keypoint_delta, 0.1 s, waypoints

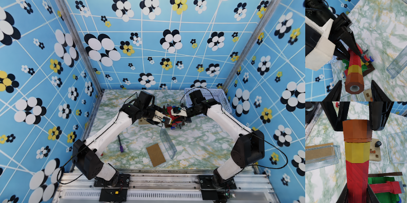R 135 685 430, -75 66 4, -12 -19 97, 26. L 62 627 407, 75 63 21, -32 62 -71, 43. Camera 896, 0 77 64, 100 0 0

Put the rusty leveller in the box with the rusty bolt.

R500500500497495526503505475 L504504506501498506497503500
